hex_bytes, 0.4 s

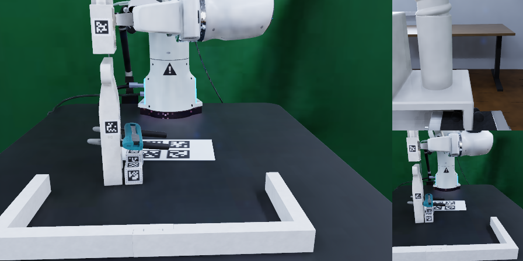R -144 10 671, -98 3 -17, -17 2 99, 3. Camera 279, 0 30 95, 100 -1 0

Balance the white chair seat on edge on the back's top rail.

7F980E8007FA7F87F5FFF
